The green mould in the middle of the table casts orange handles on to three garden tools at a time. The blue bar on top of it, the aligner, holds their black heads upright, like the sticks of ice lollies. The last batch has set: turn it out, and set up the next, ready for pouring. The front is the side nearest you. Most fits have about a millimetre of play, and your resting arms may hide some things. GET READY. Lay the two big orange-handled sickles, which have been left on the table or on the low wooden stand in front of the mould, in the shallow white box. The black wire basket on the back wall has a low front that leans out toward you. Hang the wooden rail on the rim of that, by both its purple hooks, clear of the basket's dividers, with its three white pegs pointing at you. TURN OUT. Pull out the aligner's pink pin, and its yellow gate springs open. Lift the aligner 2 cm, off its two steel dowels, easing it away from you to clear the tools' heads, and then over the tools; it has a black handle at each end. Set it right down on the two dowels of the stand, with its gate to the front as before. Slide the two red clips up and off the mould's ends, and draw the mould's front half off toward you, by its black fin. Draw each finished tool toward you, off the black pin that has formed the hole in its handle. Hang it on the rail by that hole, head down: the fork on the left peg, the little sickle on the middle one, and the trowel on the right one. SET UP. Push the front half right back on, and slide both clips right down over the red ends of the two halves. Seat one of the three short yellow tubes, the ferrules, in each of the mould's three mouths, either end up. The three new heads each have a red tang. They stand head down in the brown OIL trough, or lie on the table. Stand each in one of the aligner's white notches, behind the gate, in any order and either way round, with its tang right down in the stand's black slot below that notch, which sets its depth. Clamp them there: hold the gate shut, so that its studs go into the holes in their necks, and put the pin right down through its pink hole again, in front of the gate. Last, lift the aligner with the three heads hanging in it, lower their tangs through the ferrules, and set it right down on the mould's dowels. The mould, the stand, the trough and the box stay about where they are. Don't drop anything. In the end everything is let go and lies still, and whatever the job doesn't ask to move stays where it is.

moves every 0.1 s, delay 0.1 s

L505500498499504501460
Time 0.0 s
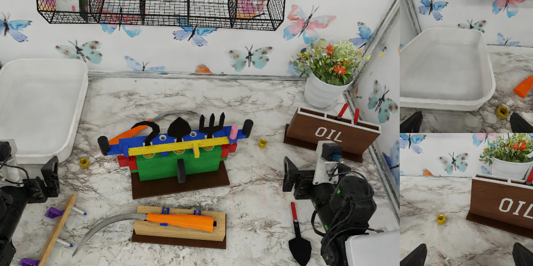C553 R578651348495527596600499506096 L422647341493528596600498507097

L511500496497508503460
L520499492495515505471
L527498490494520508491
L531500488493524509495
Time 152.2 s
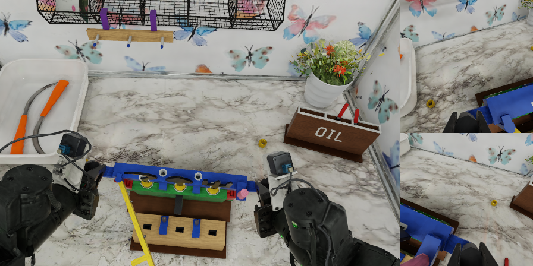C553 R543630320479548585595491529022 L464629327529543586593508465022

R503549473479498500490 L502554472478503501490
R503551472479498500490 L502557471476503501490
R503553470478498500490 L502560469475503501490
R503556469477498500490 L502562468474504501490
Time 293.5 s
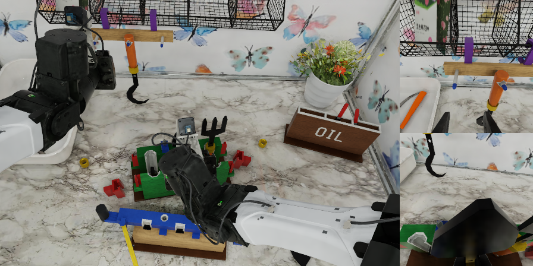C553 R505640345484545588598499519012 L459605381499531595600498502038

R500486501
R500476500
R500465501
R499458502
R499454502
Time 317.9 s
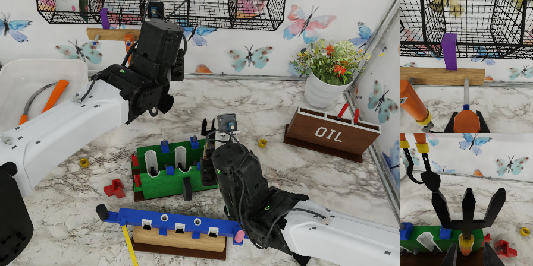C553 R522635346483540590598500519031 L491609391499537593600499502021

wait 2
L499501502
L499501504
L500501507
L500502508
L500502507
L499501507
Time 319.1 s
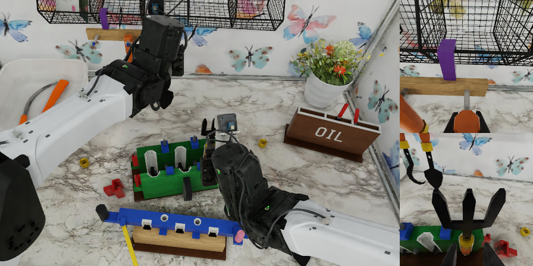C553 R522635346483540590598500519031 L491610396497537593600499503021

L501501506
L502501507
L502501507500502499490
L502501507
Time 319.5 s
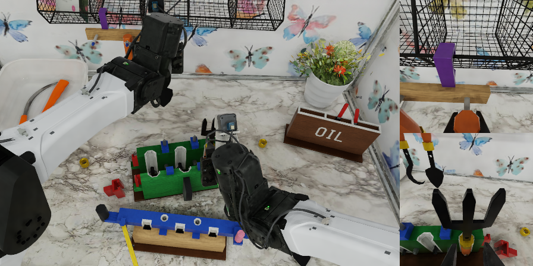C553 R522635346483540590598500519031 L491610398497537593600499504021

L502501504
L503499502
L503499500
L504498500
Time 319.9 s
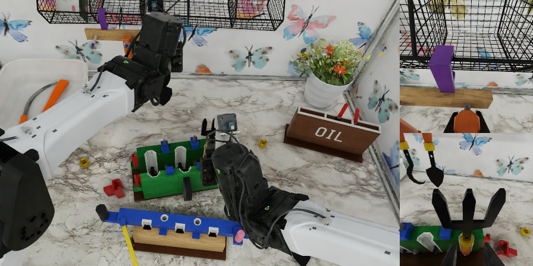C553 R522635346483540590598500519031 L490611399497537593600499504021

L504498500
L504498500
L504498500
L504499500
L504498500
L503499499
L503499499
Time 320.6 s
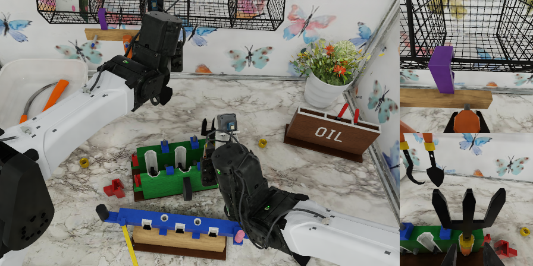C553 R522635346483540590598500519031 L490611400497537593600499503021

L503499499
L503499499
L503499499
L503499499
L503499499
L502499499
L502499499
hold
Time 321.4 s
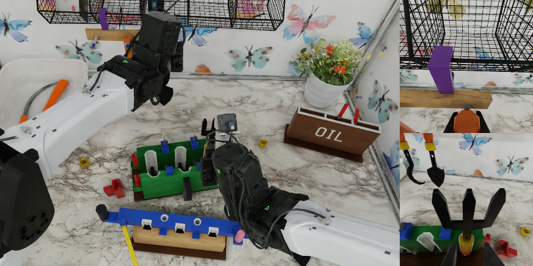C553 R522635346483540590598500519031 L491611400498537593600499502021

hold
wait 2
R498505508 L501499499500500500519
R496510515 L501499499500500500519
R494514522 L500499499500500500516
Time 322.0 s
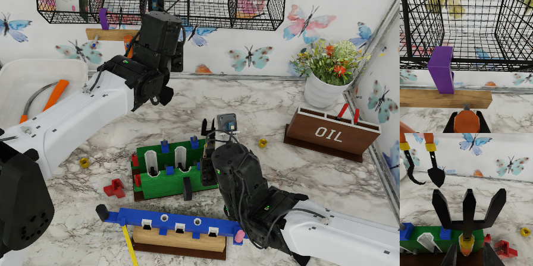C553 R522636346483540590598500519031 L491610400499537593600498502030

R492513526
R493501522502499502500 L500500489
R494493515503498503500 L500500478
R495489509503498503500 L499500468
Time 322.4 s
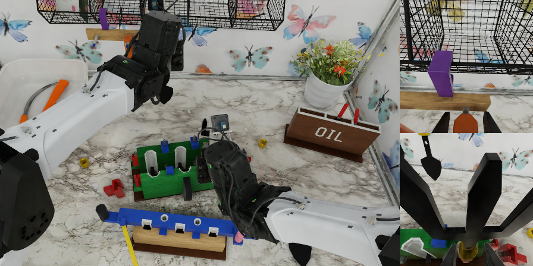C553 R521643351485543589598498518031 L491611399499536593600498502038

R495490507503498502500 L498493461
R497492506502499502500 L489482464
R497492506 L479479469503498499500
R497493506 L472482477502497499500
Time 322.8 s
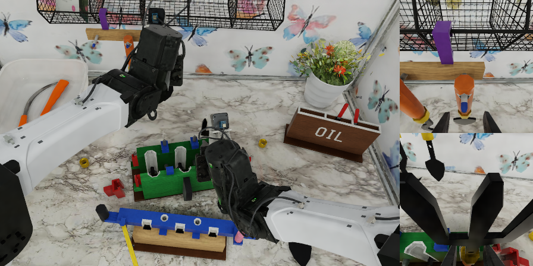C553 R520642352484541590598499519031 L491611390501538592600500499038

R497494506 L472487483501497499500
R497494506 L474492488
R497494506 L478497489
R497493506 L483499489
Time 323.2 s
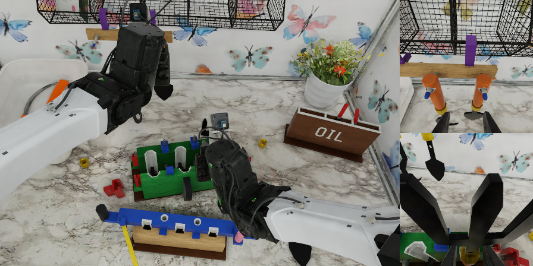C553 R520642352484541590598499519031 L484606385500536593600498501038

R497494506 L486499489
R498495505 L486498489
R499497504 L486498490
R499498504 L486497490
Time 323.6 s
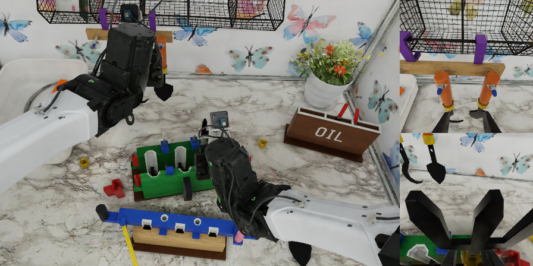C553 R520641352483540590598500519031 L481606384500536593600497502038

R499498504 L488498491
R500498504 L490499492
R499498504 L493501493
R499498504 L494502493
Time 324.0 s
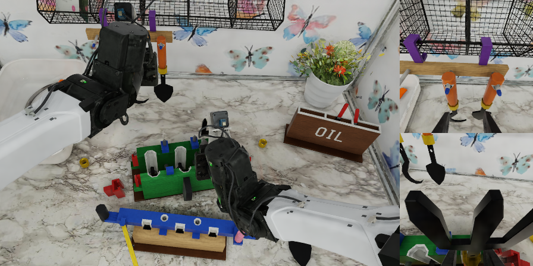C553 R520641352483540590598500519031 L479605383500536593600497502038

R499498504 L494503493
R499498504 L494502493
R499498503 L494502493
R499498503 L494501493
